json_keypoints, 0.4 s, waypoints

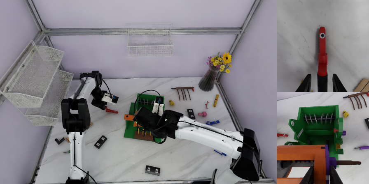R 271 -28 202, 66 -3 -75, -15 -99 -9, 23. L 459 255 56, -2 -18 -98, -97 23 -2, 37. Camera -116 60 878, 64 -2 -77, -2 -100 0
{"right": {"points": [191.3, -24.2, 292.1, 274.0, -6.5, 204.2, 267.6, -49.3, 200.3]}, "left": {"points": [462.0, 276.9, 174.1, 431.2, 261.6, 55.6, 486.8, 248.3, 56.7]}}

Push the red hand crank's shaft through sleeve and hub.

{"right": {"points": [216.4, -22.6, 261.3, 304.8, -26.8, 179.7, 301.3, -46.5, 179.4]}, "left": {"points": [462.0, 276.9, 173.8, 431.0, 261.6, 55.3, 487.1, 248.3, 56.4]}}
